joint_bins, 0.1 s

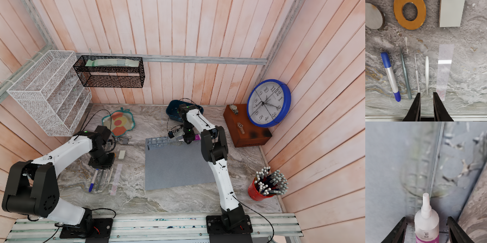R joints 20 145 127 -73 1 -83, 454 -139 16, -2 -1 -100, 97 23 -2, 56. L joints -7 89 58 -61 0 -7, 247 271 72, -3 1 -100, -1 -100 -1, 17. Camera -105 -59 853, 64 -5 -77, -3 -100 4

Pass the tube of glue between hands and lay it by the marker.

128 128 127 128 128 128 157 128 128 128 128 128 128 47
